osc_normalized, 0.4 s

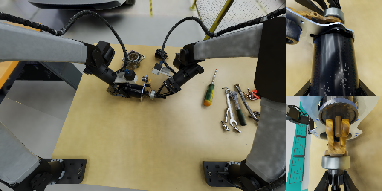R 287 -62 37, -47 76 -45, 56 -14 -82, 26. L 314 71 25, -22 -68 -70, -97 25 5, 63. Camera 100 2 450, 41 1 -91, 1 -100 -1

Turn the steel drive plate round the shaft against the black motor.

[0.002, -0.004, 0.002, -0.005, -0.001, -0.005, 0.69, -0.001, -0.003, 0.002, -0.002, -0.006, -0.007, -0.11]
